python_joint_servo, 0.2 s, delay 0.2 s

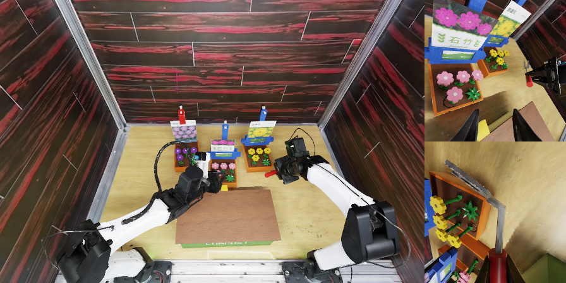R joints 10 88 63 -37 -5 81, 357 -220 128, 43 17 -88, -82 -33 -47, 18. L joints -43 73 41 10 0 -35, 300 29 203, 67 -62 -39, -39 -75 53, 40. Camera -116 53 914, 63 0 -78, 0 -100 0
right.servo_j([0.180, 1.528, 1.092, -0.654, -0.096, 1.405])
right.gripper.move(0.018)
left.servo_j([-0.758, 1.281, 0.716, 0.169, 0.000, -0.608])
left.gripper.move(0.040)

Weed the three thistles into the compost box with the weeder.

right.servo_j([0.317, 1.543, 1.168, -0.620, -0.147, 1.617])
right.gripper.move(0.005)
left.servo_j([-0.755, 1.270, 0.704, 0.220, 0.020, -0.602])
